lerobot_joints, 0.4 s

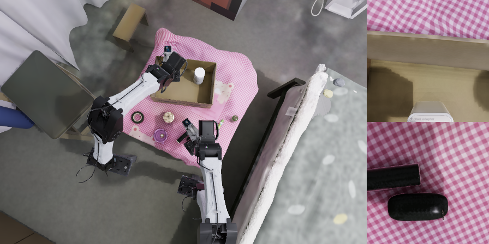R joints 17 73 44 -48 -7 -35, 224 -138 81, 18 19 -96, 80 -60 3, 81. L joints -23 125 100 -39 -18 -36, 499 74 85, 50 12 -86, 27 -96 2, 26. Camera 154 -94 930, 15 4 -99, 29 -96 0
{"right_j1.pos": 17.0, "right_j2.pos": 72.5, "right_j3.pos": 43.8, "right_j4.pos": -47.9, "right_j5.pos": -7.4, "right_j6.pos": -35.4, "right_grip.pos": 86, "left_j1.pos": -23.1, "left_j2.pos": 124.6, "left_j3.pos": 99.5, "left_j4.pos": -39.3, "left_j5.pos": -17.6, "left_j6.pos": -35.5, "left_grip.pos": 27}

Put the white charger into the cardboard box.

{"right_j1.pos": 17.1, "right_j2.pos": 71.6, "right_j3.pos": 42.4, "right_j4.pos": -48.1, "right_j5.pos": -9.4, "right_j6.pos": -36.1, "right_grip.pos": 87, "left_j1.pos": -22.9, "left_j2.pos": 128.2, "left_j3.pos": 96.3, "left_j4.pos": -33.2, "left_j5.pos": -19.8, "left_j6.pos": -36.6, "left_grip.pos": 0}
